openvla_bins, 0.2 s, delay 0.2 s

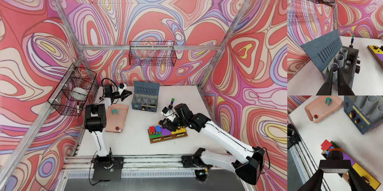R 151 194 744, -57 30 77, 59 -51 63, 52. L -112 -21 922, 92 -18 35, 36 74 -57, 8. Camera 886, 0 -64 -77

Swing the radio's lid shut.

130 141 138 143 147 157 101 135 106 148 130 127 127 0
